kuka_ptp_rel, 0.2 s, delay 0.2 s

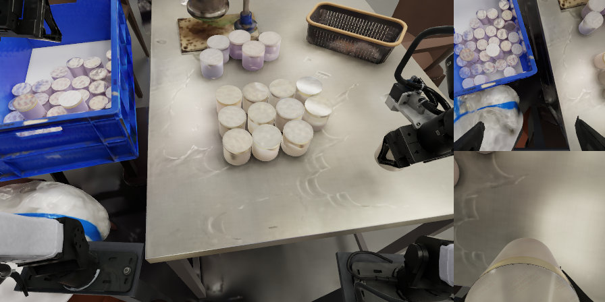R joints -6 65 45 -56 -7 -22, 220 -299 94, 27 11 -96, 31 -95 -2, 65. L joints 12 76 100 -84 6 12, 276 343 313, 51 1 -86, -1 -100 -2, 92. Camera -95 9 565, 55 5 -83, 5 -100 -3

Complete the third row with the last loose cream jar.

R: PTP_REL {A1 0.07, A2 0.17, A3 0.02, A4 -0.06, A5 0.05, A6 0.06}
R: GRIP(58.2)
